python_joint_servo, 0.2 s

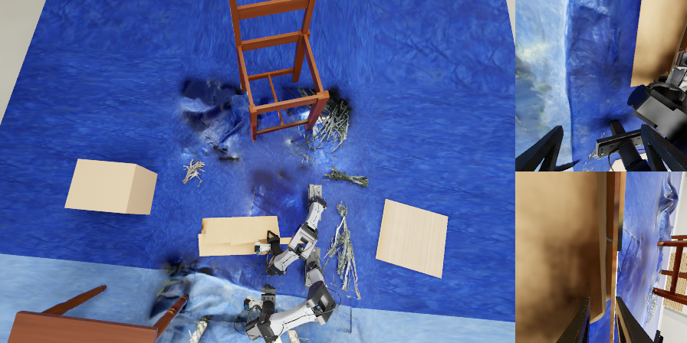R joints 59 137 84 -68 41 55, 253 27 53, 37 -66 -65, 11 -67 74, 29. L joints 36 100 78 -77 13 33, 245 312 193, 0 -28 -96, 8 -96 28, 92. Camera 331 -47 1403, 2 -21 -98, -100 -9 0
right.servo_j([1.028, 2.387, 1.471, -1.179, 0.713, 0.956])
right.gripper.move(0.029)
left.servo_j([0.633, 1.740, 1.354, -1.349, 0.229, 0.572])
left.gripper.move(0.092)

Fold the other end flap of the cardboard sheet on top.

right.servo_j([0.978, 2.222, 1.391, -1.047, 0.574, 0.848])
right.gripper.move(0.047)
left.servo_j([0.644, 1.746, 1.367, -1.340, 0.213, 0.578])
